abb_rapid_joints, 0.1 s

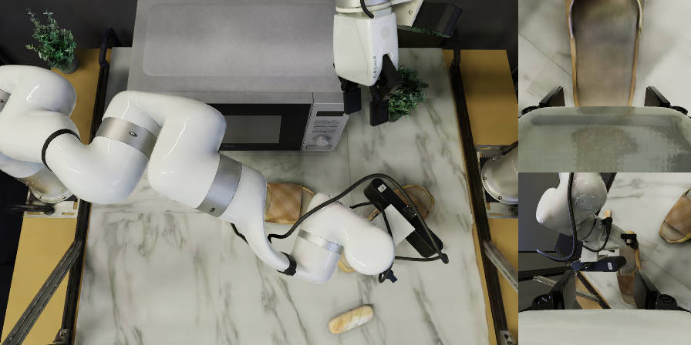R joints -22 1 -81 36 104 -230, -1 -121 350, -66 -14 -74, 63 43 -65, 59. L joints -17 61 -127 15 57 -64, -168 -177 35, 17 -20 -97, -77 -64 0, 88. Camera -321 50 972, 33 0 -94, 0 -100 0
T_ROB_R: MoveAbsJ [-21.7,0.6,-80.7,35.5,103.7,-230.3], vmax, fine, tool0;
T_ROB_R: g_MoveTo 59.5;
T_ROB_L: MoveAbsJ [-16.7,61.4,-127.4,15.4,57.3,-64.2], vmax, fine, tool0;
T_ROB_L: g_MoveTo 88.4;

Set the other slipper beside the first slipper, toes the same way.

T_ROB_R: MoveAbsJ [-17.2,-9.1,-69.5,24.5,96.8,-242.2], vmax, fine, tool0;
T_ROB_R: g_MoveTo 22.4;
T_ROB_L: MoveAbsJ [-17.4,52.1,-118.4,15.2,59.1,-71.3], vmax, fine, tool0;
T_ROB_L: g_MoveTo 88.8;
